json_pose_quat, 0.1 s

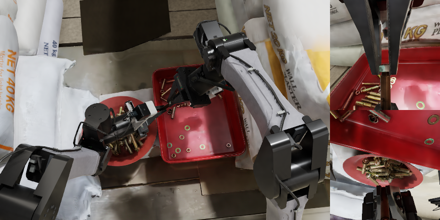R 404 -66 256, -2 61 -79, -96 -24 -16, 12. L 403 -33 215, 37 -92 -13, -90 -33 -27, 9. Camera 52 -21 934, 44 -3 -90, -10 -99 -2
{"right": {"position": [0.404, -0.066, 0.256], "rotation": [0.250, -0.761, 0.564, 0.200], "gripper": 0.012}, "left": {"position": [0.403, -0.033, 0.215], "rotation": [0.290, 0.558, -0.501, 0.594], "gripper": 0.009}}

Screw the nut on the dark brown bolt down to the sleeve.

{"right": {"position": [0.405, -0.068, 0.249], "rotation": [0.186, -0.586, 0.747, 0.253], "gripper": 0.000}, "left": {"position": [0.403, -0.033, 0.214], "rotation": [0.290, 0.559, -0.501, 0.594], "gripper": 0.000}}
